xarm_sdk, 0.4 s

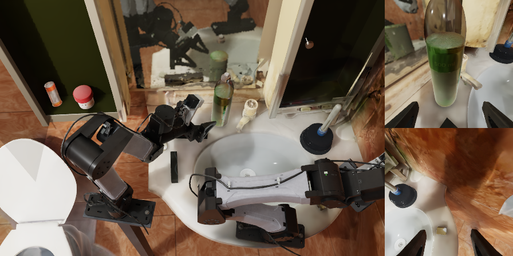R 97 -406 251, 49 -56 -67, -75 -67 0, 58. L 312 12 121, 69 -68 -27, -69 -72 6, 83. Camera -271 -38 1051, 49 8 -87, 15 -99 0
right.set_servo_cartesian([97.3, -405.5, 250.8, 179.9, -48.1, -48.1])
right.set_gripper_position(540)
left.set_servo_cartesian([312.2, 12.4, 121.4, 168.5, -73.9, -32.6])
left.set_gripper_position(765)

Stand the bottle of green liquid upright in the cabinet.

right.set_servo_cartesian([97.4, -405.6, 250.8, 179.8, -48.2, -48.1])
right.set_gripper_position(537)
left.set_servo_cartesian([324.7, 10.8, 144.6, 169.6, -78.3, -31.5])
left.set_gripper_position(777)
